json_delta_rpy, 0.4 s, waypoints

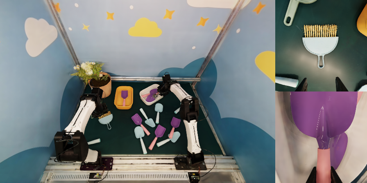R 567 -164 63, 38 24 -89, 69 57 45, 22. L 288 301 148, 19 0 -98, 47 -88 10, 43. Camera -116 70 872, 65 -3 -76, 0 -100 3

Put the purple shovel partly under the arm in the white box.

{"right": {"position": {"x": 4.0, "y": 6.0, "z": -4.0}, "rotation": {"roll": 2.0, "pitch": -1.9, "yaw": 0.6}, "grip": 0.08}, "left": {"position": {"x": 0.5, "y": 0.1, "z": 0.8}, "rotation": {"roll": 0.1, "pitch": 0.0, "yaw": -0.1}, "grip": 0.49}}
